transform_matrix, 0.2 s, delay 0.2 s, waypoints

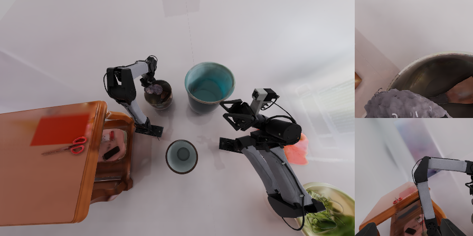R 85 -111 560, 7 94 32, 87 10 -48, 65. L 348 410 252, 6 51 -86, 82 -52 -25, 35. Camera -81 0 916, 27 15 -95, 20 -98 -10
right matrix: 0.481 0.874 0.067 0.085 -0.314 0.100 0.944 -0.111 0.819 -0.476 0.322 0.560; gripper: 0.065
left matrix: 0.575 0.816 0.064 0.348 0.685 -0.522 0.508 0.410 0.448 -0.248 -0.859 0.252; gripper: 0.035

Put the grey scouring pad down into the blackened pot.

right matrix: 0.484 0.873 0.066 0.085 -0.315 0.103 0.944 -0.111 0.817 -0.477 0.325 0.560
left matrix: 0.507 0.860 0.064 0.364 0.715 -0.461 0.525 0.396 0.481 -0.220 -0.849 0.183; gripper: 0.000
